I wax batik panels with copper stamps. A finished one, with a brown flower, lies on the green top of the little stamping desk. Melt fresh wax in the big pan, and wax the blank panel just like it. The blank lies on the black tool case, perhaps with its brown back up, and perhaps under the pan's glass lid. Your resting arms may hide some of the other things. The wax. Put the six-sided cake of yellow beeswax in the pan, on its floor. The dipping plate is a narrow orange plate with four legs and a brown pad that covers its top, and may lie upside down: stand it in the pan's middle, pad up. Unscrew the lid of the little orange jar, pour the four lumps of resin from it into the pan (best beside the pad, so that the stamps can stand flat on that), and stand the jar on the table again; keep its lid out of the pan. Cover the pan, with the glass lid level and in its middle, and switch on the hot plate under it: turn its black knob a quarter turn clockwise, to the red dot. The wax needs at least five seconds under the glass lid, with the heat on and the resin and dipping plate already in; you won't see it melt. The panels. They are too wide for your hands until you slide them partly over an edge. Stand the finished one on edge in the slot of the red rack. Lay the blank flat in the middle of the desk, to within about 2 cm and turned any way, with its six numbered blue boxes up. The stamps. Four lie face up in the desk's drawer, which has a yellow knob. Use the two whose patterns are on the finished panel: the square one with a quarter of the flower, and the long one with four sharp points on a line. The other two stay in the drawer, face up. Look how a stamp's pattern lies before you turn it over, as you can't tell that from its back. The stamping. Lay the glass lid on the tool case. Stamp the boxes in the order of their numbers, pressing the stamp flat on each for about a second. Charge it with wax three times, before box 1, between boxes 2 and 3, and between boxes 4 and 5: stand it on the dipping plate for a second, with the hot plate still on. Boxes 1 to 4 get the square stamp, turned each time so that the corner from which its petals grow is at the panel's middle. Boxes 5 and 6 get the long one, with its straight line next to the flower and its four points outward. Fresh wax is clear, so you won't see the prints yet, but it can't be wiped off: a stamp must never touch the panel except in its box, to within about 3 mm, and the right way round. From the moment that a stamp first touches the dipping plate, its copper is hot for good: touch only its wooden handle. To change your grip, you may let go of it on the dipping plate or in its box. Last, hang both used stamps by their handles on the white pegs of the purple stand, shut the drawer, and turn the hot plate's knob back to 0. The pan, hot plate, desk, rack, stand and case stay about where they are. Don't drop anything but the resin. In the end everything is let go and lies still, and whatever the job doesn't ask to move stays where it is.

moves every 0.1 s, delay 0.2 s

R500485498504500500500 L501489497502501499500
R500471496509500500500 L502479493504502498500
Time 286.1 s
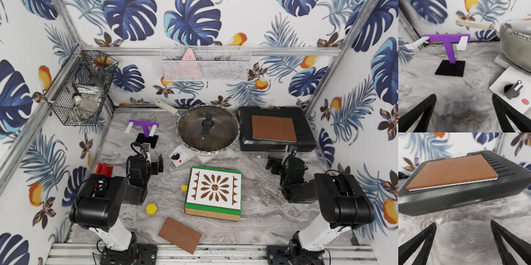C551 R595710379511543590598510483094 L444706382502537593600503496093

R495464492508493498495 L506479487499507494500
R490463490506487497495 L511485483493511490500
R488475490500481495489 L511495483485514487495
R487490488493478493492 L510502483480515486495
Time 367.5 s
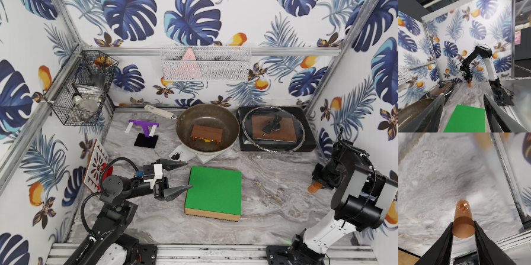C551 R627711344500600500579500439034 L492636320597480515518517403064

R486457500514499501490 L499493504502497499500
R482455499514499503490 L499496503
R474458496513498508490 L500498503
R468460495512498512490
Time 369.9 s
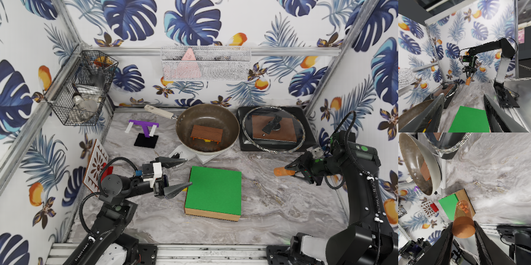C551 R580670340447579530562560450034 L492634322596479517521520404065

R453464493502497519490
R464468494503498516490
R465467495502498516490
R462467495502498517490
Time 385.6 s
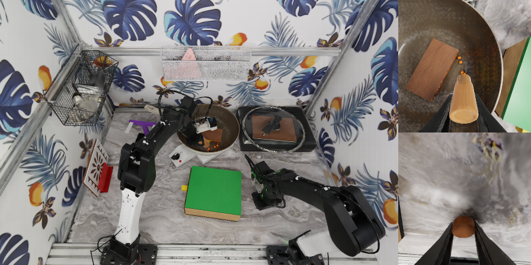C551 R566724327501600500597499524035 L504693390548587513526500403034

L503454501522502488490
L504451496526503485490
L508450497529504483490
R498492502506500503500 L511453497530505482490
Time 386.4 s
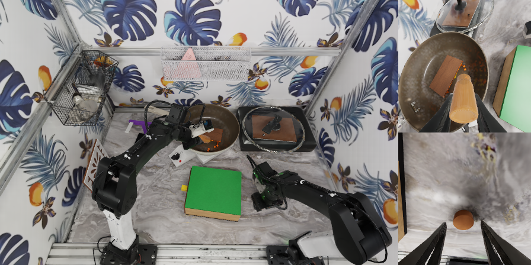C551 R566721327498600506597501524059 L503680385562570536526525407034

R492468496502498515500 L514437495530505482490
R491471498497498515500 L511442496526504484490
R489468503496497516500 L509452492523504486490
R484460507495497519500 L509460487522504486490
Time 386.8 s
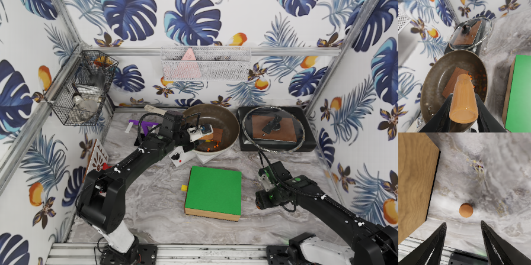C551 R566711327485597517597511523059 L505671383571551548528543414034

R480455505494496522500 L509461484523504485490
R481462502493496520500 L508462486521504486490
R481464503492496519500 L507457486521503486490
R482463505492497519500 L506455486522503485490
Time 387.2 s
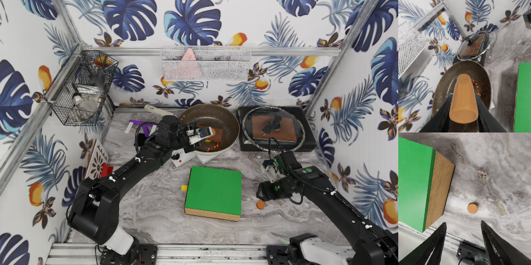C551 R563699330470594515594527521059 L507665380576536554530554422034

R482456510494499520500 L505457483522503485490
R485465508496499517500 L504463486518503488490
R484465508495498517500 L503464485518503488490
R484464509494499518500 L503464482518503487490
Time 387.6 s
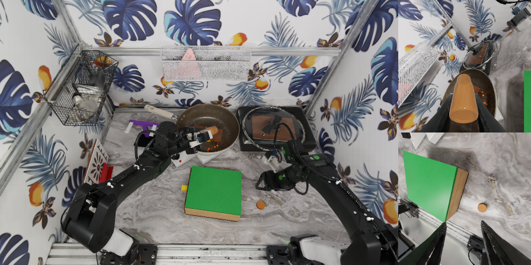C551 R560688334455589511589542518059 L509659377580520556534563430034

R483457515494500519500 L503465478519503487490
R485464512497499517500 L502467481516502488490
R484464512496499517500 L501465482517502488490
R483463512495500518500 L499464481518502487490
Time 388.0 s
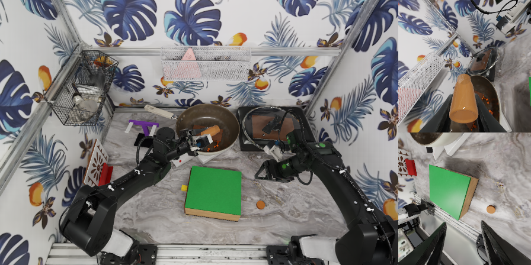C551 R557677338444582510582555515059 L510655373582507556537568437034

R482456517495501520500 L499465479519502487490
R484463514496501517500 L499468481516501488490
R484463514494501518500 L499467481517501488490
R482462515493502518500 L498467480518501487490
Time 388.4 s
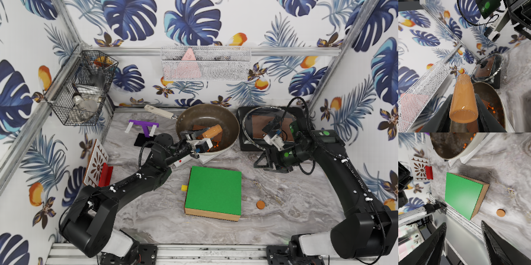C551 R554667343433574508574566513059 L511651370584495554541573445034

R481457521493503520500 L498468480518501487490
R484464516494502518500 L497474483515501489490
R483465517495502518500 L498485488510500492490
R482464519494502519500 L499497492504500495490
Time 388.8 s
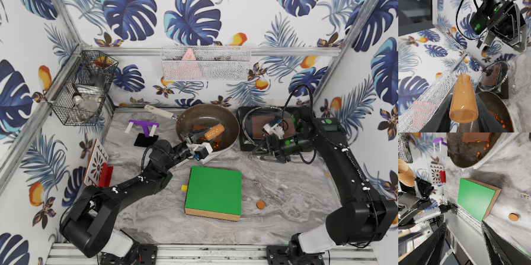C551 R550657349424565508565575509059 L512644365584480550546576454034

R479460525495503520500 L501505494501500498490
R482466521496502518500 L500506495
R479467522497503518505 L499503496
R475466525498503519505 L498501496
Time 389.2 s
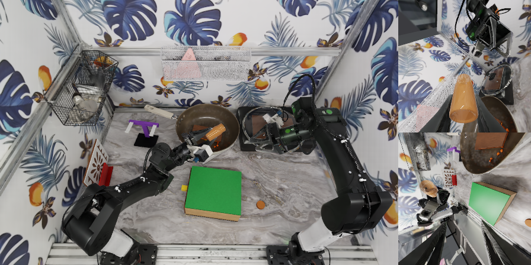C551 R546648355416554508555584503059 L513643364584475548547577457034

R470462531500503521500 L497500497
R475468527501501518500 L497499497
R473476525503501515500 L497500497
R471484522504501512500 L497499497
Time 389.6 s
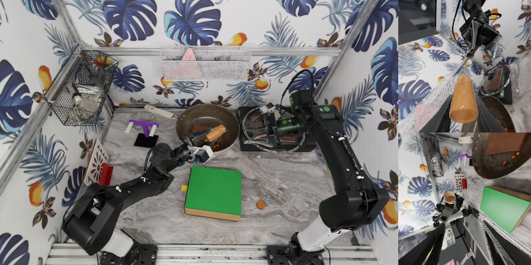C551 R541640361410543511543590497064 L513644363584476548547577456034

R468489519504501510500 L498498498
R473488515505501508500 L499497499
R481485508506500506500 L499498499
R487487502506499504500
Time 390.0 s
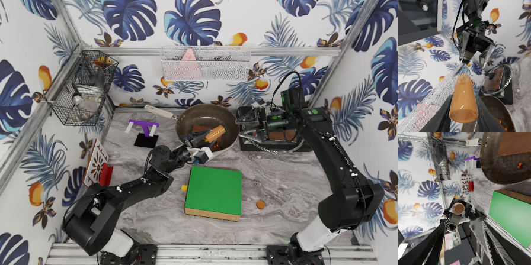C551 R533640366407535512535594494064 L513644363584474549548577457034

R491492497505498503500
R492495494504498502500
R492496494503498502500
R492495494504497502500
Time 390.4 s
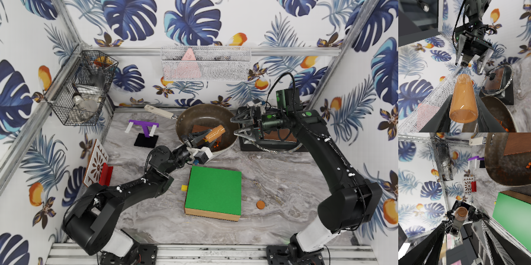C551 R529639367406533512532594493064 L512644363583474549549577458034

R492495494504497502500
R494495495504497502500
R495494497505498502500
R496492498505498502500
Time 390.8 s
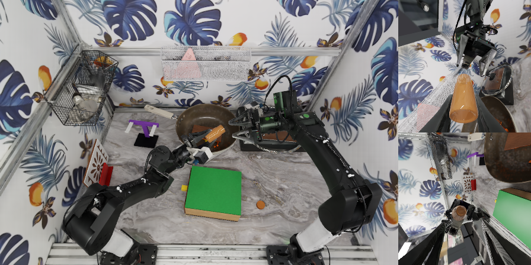C551 R528641365406533510532594492064 L512644363583474549549576458034

R497491498506498502500
R497491499506498502500
R497491499506498502500
R497491499505498502500
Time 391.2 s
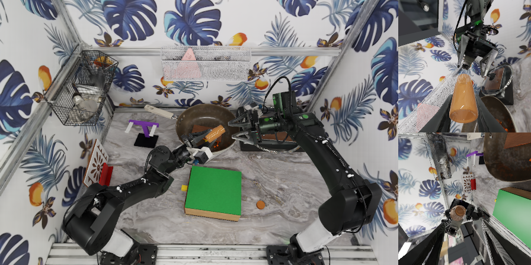C551 R527641365406533510532594491064 L512644363583474549549576458034

R498493499504499501500
R498495499503499501500
R499496499
R500497500
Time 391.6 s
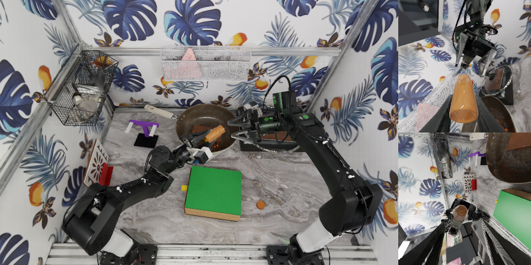C551 R527640365406532510532595495064 L512644363583474549549576458034

hold
hold
hold
hold
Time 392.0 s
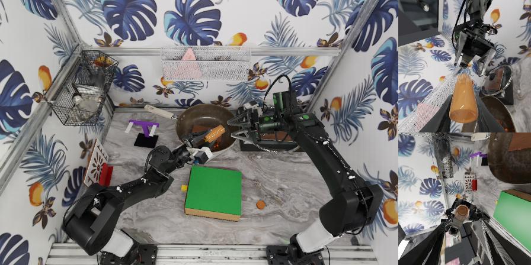C551 R526639365406532510532595496064 L512644363583474549549576458034

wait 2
R493500505501501500500
R486501509502503501500
R480504508502503500500
R479510507500503500500
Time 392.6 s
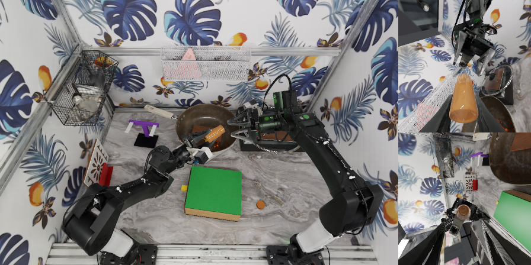C551 R526638364405531510531595498064 L512644363583474549549576458034

R483514506498503499500
R490513507498504498500
R492512508498504498500
R492513508498504498500
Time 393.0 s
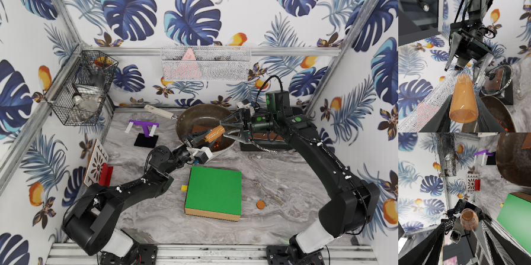C551 R519638364405529509529596501064 L512644363583474549549576457034

R491514507497504498500
R491516507497504498500
R492517506496503497500
R493518504495502497500
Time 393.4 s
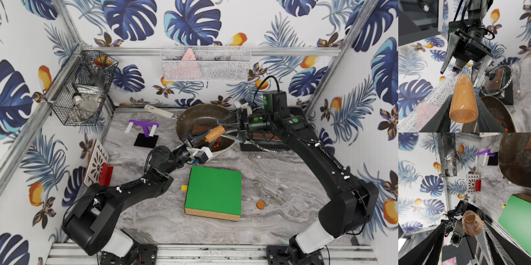C551 R517638364405528509529596502064 L512644363583474549549576457034

R495517504495502497500
R497517506495503497500
R498517507495503497500
R498517507495503497500
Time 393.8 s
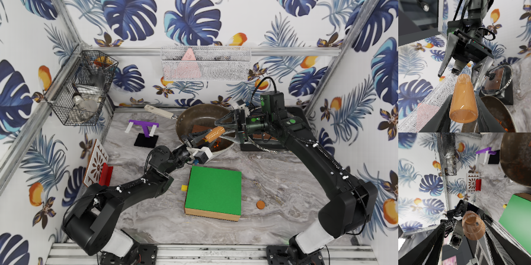C551 R515638363405529508529596502064 L512644363583474549549576457034

R498517507495503497500
R498517507495503497500
R498516507496503498500
R499513505497502498460
R499506503499501499460
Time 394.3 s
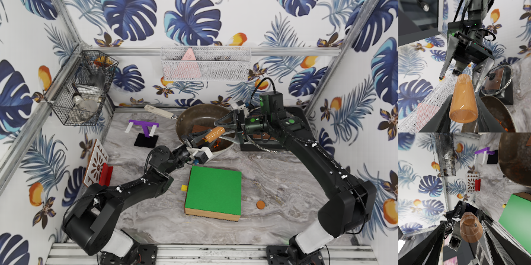C551 R515640364405530509530595500064 L512644363583474549549576457034

R500500502501500500460
R500499501501500500466 L500498500
R500499501501500500466 L500498500
R500499501501500500466 L500498500
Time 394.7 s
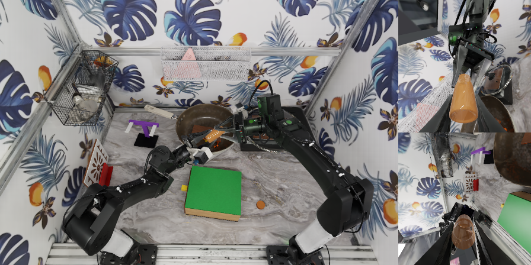C551 R515643365405531509531595497034 L513644363584474549548576457034

L500498500
L500498500
L500498500
L500498500
L500498500
L500498500
L500498500
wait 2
L500498500
L500498500
hold
L500498500
L500498500500501499527
L500498500500501499527
R503499498 L495498494501502499524
R506497494498498501490 L489501488
R511495493 L480506483500503500500
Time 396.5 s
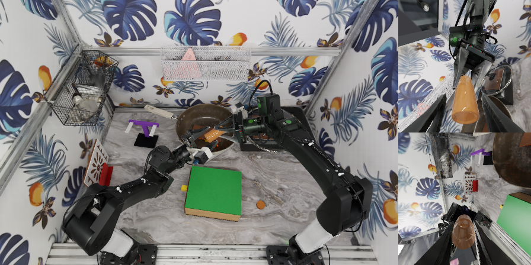C551 R515644366406532510532595498034 L512644362583473548549576458059

R514494492497498501490 L472514481
R522505490501499496490 L475520491492498498500
R527517487504499491490 L483522499487495496500
R528522485506499489490 L489521505484494495500
